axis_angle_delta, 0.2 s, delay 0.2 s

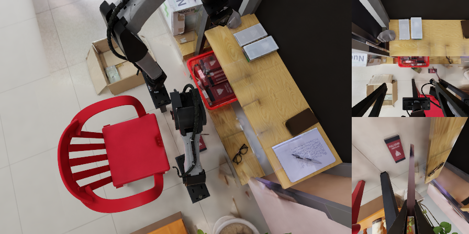R 107 -62 309, 31 -47 -83, 88 -17 43, 12. L 279 277 766, 47 -1 -88, 0 -100 1, 93. Camera -26 -98 1232, 8 19 -98, 93 -37 0

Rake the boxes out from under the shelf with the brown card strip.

right position: -2.5 -3.2 4.9; rotation: -0.66 -0.32 0.68 10.9; gripper: 0.0
left position: 0.0 0.0 0.0
